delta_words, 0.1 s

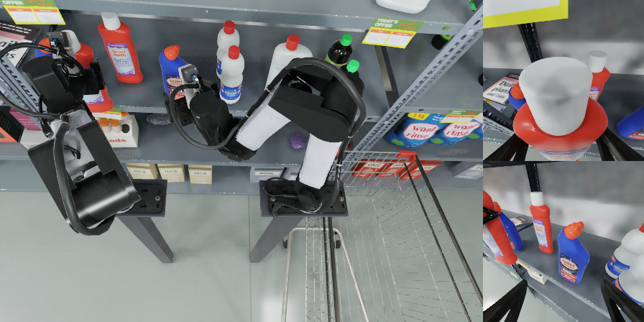R -88 674 510, -48 23 85, 87 -1 49, 90. L -340 640 545, -14 31 94, 99 1 14, 75. Camera 476, 8 90 42, 100 -9 0

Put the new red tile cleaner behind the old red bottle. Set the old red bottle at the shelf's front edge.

R right 15 up 3 near 4 ccw 2 open 1 L right 42 down 23 away 28 cw 4 tipright 1 close 40
